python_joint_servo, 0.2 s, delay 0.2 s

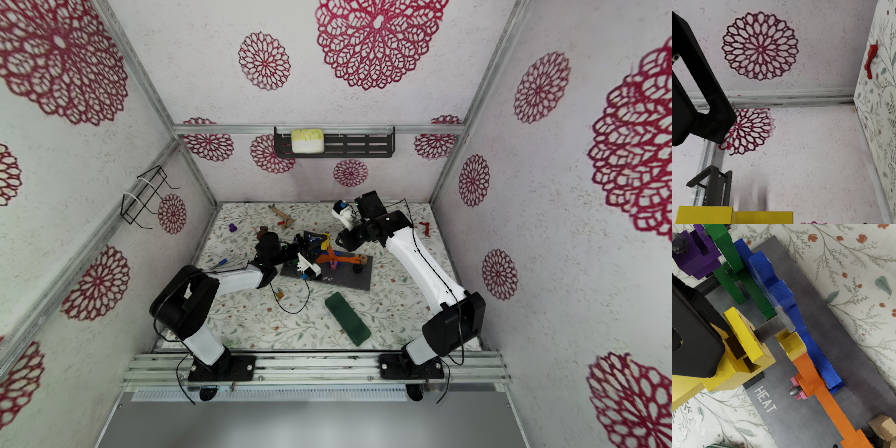R joints 25 89 92 -58 -20 -12, 330 -87 267, 35 52 -78, 71 -69 -13, 37. L joints -30 98 48 50 40 92, 342 -22 224, 33 -94 -2, 2 3 -100, 61. Camera -118 -61 887, 64 -1 -77, -1 -100 0
right.servo_j([0.429, 1.554, 1.599, -1.014, -0.345, -0.214])
right.gripper.move(0.037)
left.servo_j([-0.516, 1.710, 0.837, 0.880, 0.695, 1.609])
left.gripper.move(0.061)

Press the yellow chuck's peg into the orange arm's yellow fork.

left.servo_j([-0.512, 1.723, 0.813, 0.903, 0.693, 1.605])
left.gripper.move(0.019)
